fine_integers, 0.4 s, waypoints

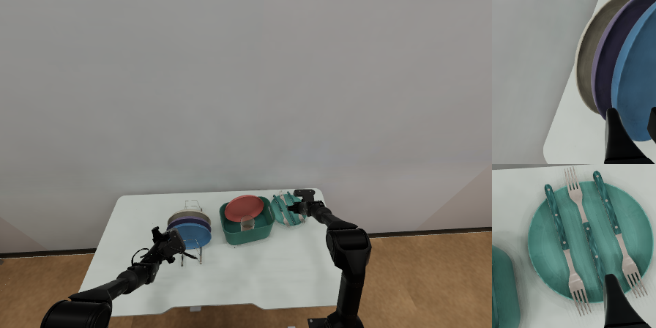R 490 -297 155, 55 -1 -83, -2 -100 0, 31. L 342 259 222, 84 -13 -53, -53 -36 -76, 26. Camera -90 2 1056, 70 -5 -72, -5 -100 2
48975,-29667,15472,30036,-387,9080,3119,34174,25862,22235,-19399,14292,-11927,2646

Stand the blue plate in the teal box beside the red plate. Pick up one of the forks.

50778,-29445,11335,30507,1463,7332,3004,36508,25586,20988,-19472,14128,-11951,2762
